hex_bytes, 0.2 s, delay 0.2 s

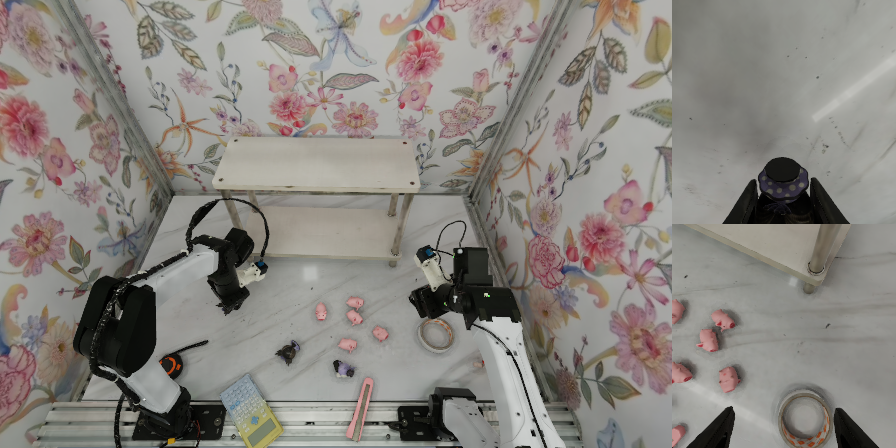R 215 701 368, -23 83 51, 91 0 41, 69. L -284 821 406, -10 100 0, 69 7 -72, 38. Camera 876, 0 77 64, 100 0 0

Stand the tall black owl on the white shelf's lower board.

8008008008008008003D78038007FA803807800A45
